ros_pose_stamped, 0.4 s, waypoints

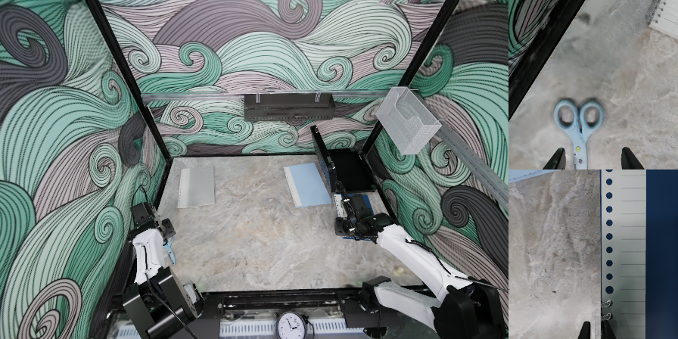R 242 -260 104, 37 -2 -93, -12 -99 -3, 7. L 241 456 103, 40 22 -89, 52 -85 3, 40. Camera -103 95 889, 64 -1 -76, -2 -100 -1
right_pose: {position: {x: 0.2421, y: -0.2596, z: 0.1044}, orientation: {x: -0.980, y: 0.061, z: -0.191, w: 0.003}}
right_gripper: {position: 0.0067}
left_pose: {position: {x: 0.2414, y: 0.4562, z: 0.1027}, orientation: {x: -0.935, y: -0.267, z: -0.228, w: 0.051}}
left_gripper: {position: 0.0401}

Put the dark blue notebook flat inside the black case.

right_pose: {position: {x: 0.2538, y: -0.3064, z: 0.1161}, orientation: {x: -0.978, y: -0.003, z: -0.208, w: 0.027}}
right_gripper: {position: 0.0000}
left_pose: {position: {x: 0.2039, y: 0.4487, z: 0.0703}, orientation: {x: -0.939, y: -0.292, z: -0.175, w: 0.058}}
left_gripper: {position: 0.0399}
